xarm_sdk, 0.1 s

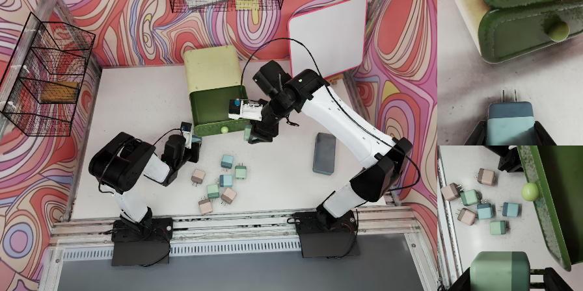R 229 -65 241, 5 41 -91, 98 -17 -2, 61. L 323 131 19, 76 -36 -54, -36 -93 12, 42. Camera -188 39 933, 47 0 -88, -4 -100 -2
right.set_servo_cartesian([229.1, -64.9, 240.9, -178.8, -24.4, 79.4])
right.set_gripper_position(546)
left.set_servo_cartesian([322.9, 131.4, 19.5, 167.6, -56.5, -10.9])
left.set_gripper_position(377)

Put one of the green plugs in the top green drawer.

right.set_servo_cartesian([251.4, -47.5, 275.0, -171.7, -23.9, 63.0])
right.set_gripper_position(410)
left.set_servo_cartesian([322.9, 131.4, 19.5, 167.5, -56.5, -10.8])
left.set_gripper_position(232)
